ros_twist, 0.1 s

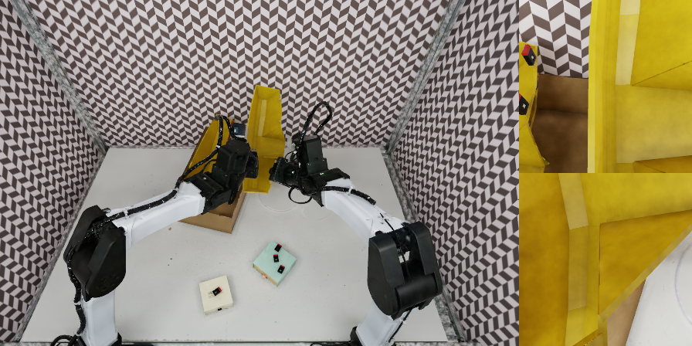R 446 -95 206, 62 52 -59, 10 -79 -60, 3. L 482 -17 248, 92 -19 -35, -18 -98 6, 43. Camera -117 -60 870, 64 1 -77, 0 -100 0

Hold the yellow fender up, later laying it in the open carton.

right_twist: {linear: {x: 0.010, y: 0.001, z: 0.008}, angular: {x: 0.00, y: -0.06, z: -0.02}}
right_gripper: {position: 0.000}
left_twist: {linear: {x: 0.026, y: -0.003, z: -0.005}, angular: {x: 0.00, y: 0.00, z: 0.00}}
left_gripper: {position: 0.044}
